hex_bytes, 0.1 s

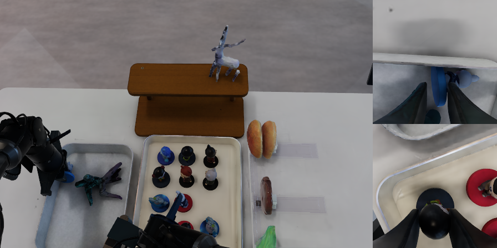R -108 818 180, -18 98 10, 42 -1 91, 27. L -339 814 371, 1 100 5, -3 -5 100, 19. Camera 866, -4 85 53, 100 4 0

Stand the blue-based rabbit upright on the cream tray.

7FB7F480280080080093B80080080080B806803FFF
